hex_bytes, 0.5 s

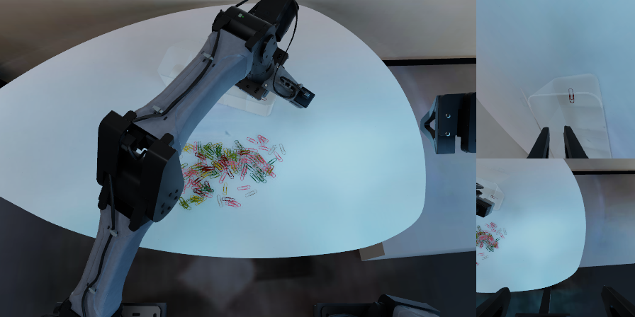R 299 394 209, 1 88 47, 100 -2 2, 92. L 58 606 420, 20 93 32, -55 38 -74, 17. Camera 695, 0 93 37, 100 0 0

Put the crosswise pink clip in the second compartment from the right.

8008008008008008000009369B34927A07D83A3D32
